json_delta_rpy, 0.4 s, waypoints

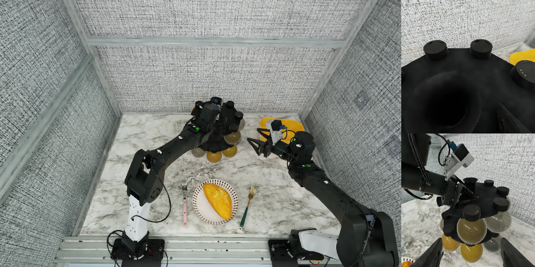R 369 -159 272, 69 71 -14, 71 -70 -3, 68. L 508 -15 231, 81 -37 -45, -41 -91 1, 67. Camera -126 66 888, 63 0 -77, 0 -100 0

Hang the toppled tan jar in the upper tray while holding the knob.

{"right": {"position": {"x": 0.0, "y": 0.0, "z": 0.1}, "rotation": {"roll": 0.1, "pitch": -0.1, "yaw": -0.1}}, "left": {"position": {"x": -14.9, "y": 16.5, "z": 24.5}, "rotation": {"roll": -1.4, "pitch": -2.5, "yaw": 1.3}, "grip": 0.73}}
